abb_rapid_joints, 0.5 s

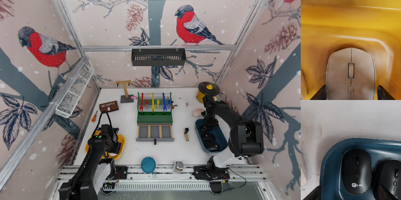R joints -1 90 64 -56 18 78, 296 -356 87, 12 -30 -95, -98 -19 -6, 76. L joints 3 48 25 -56 2 12, 135 306 29, 17 -3 -98, -15 -99 0, 68. Camera -150 55 848, 66 1 -75, 0 -100 -1
T_ROB_R: MoveAbsJ [-0.5,90.0,63.8,-56.0,17.7,78.2], vmax, fine, tool0;
T_ROB_R: g_MoveTo 76.5;
T_ROB_L: MoveAbsJ [3.0,48.1,24.9,-56.5,2.0,11.7], vmax, fine, tool0;
T_ROB_L: g_MoveTo 68.0;

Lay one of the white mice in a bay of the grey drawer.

T_ROB_R: MoveAbsJ [2.3,101.2,81.9,-63.2,21.6,75.2], vmax, fine, tool0;
T_ROB_R: g_MoveTo 76.8;
T_ROB_L: MoveAbsJ [3.0,48.1,24.9,-56.1,2.0,11.7], vmax, fine, tool0;
T_ROB_L: g_MoveTo 69.0;
